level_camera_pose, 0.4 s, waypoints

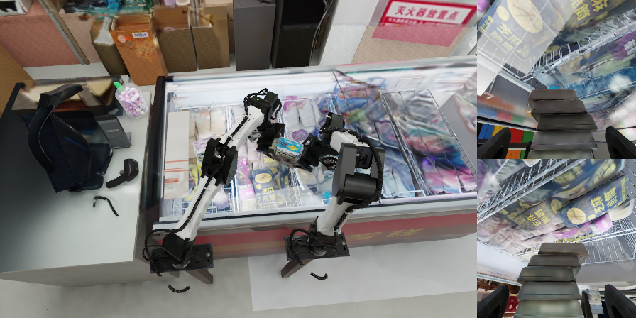R 227 911 523, -45 85 26, -42 6 -91, 93. L 137 914 565, 43 89 -15, 43 -6 90, 93. Camera 956, -1 87 49, 100 2 0
R557728381455585526458506409093 L534728391543589485543494590093

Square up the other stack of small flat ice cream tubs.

R555730381453585524458503409094 L536729390544588483542497591094
